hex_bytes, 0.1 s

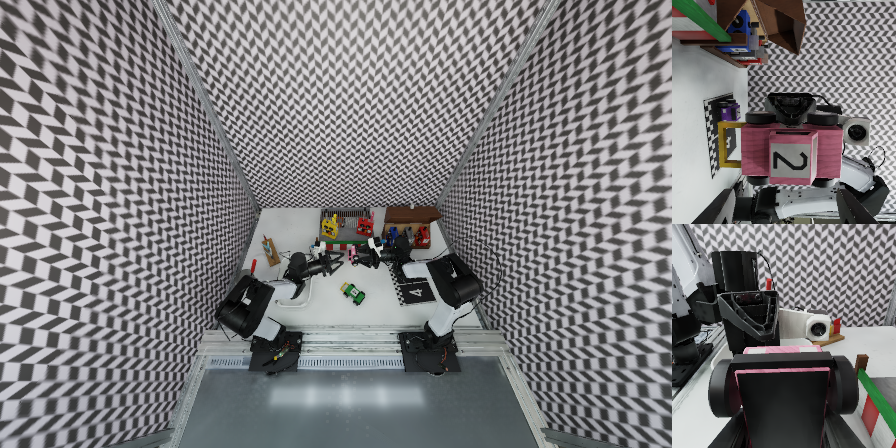R 81 708 406, -100 -1 0, 0 1 100, 42. L 13 710 387, 94 2 34, 2 -100 1, 64. Camera 896, -1 77 63, 100 1 0

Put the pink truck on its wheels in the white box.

800800800800800800FFF8008038547FE7FA7F964E
